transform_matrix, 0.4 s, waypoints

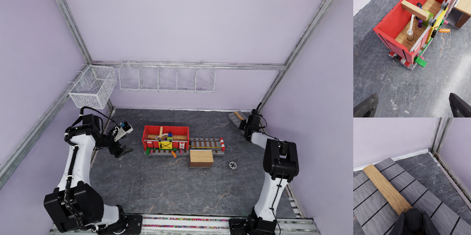R 575 -421 74, 78 -32 -53, -37 -93 1, 22. L 314 299 218, 37 -53 -76, -82 -57 0, 89. Camera -51 50 859, 64 1 -77, 3 -100 1
right matrix: 0.500 -0.370 0.783 0.575 -0.189 -0.929 -0.319 -0.421 0.845 0.012 -0.534 0.074; gripper: 0.022
left matrix: 0.438 -0.819 0.371 0.314 -0.625 -0.574 -0.529 0.299 0.646 -0.001 -0.763 0.218; gripper: 0.089

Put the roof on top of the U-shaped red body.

right matrix: 0.490 -0.372 0.788 0.578 -0.186 -0.928 -0.322 -0.421 0.852 0.011 -0.524 0.076; gripper: 0.000
left matrix: 0.439 -0.818 0.370 0.314 -0.624 -0.575 -0.530 0.298 0.646 0.002 -0.763 0.218; gripper: 0.090
